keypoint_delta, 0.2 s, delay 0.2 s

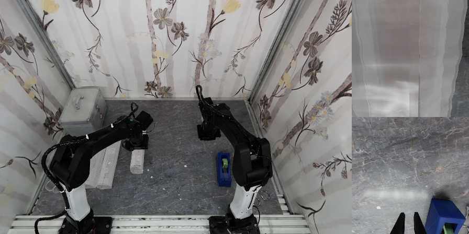R 155 760 484, -1 99 12, 100 0 6, 14. L -179 808 464, -5 98 18, 100 4 4, 56. Camera 883, 1 77 63, 100 -1 0

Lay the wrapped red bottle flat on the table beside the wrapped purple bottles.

R500500500504500500495500500 L455482458502490522535500526
